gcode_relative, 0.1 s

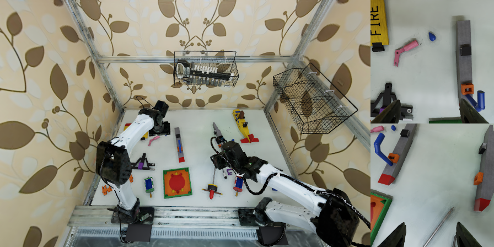R 257 -111 144, 59 37 -72, 42 -90 -11, 57. L 389 193 170, 33 2 -95, 10 -99 1, 69. Camera -124 31 871, 64 3 -77, 2 -100 -2

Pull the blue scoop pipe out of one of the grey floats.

T1 G91 G1 X2.7 Y10.7 Z-5.0 A0.5 B-1.4 C1.2 S54.0
T2 G91 G1 X8.4 Y-7.8 Z-7.1 A0.0 B-0.1 C0.3 S65.0
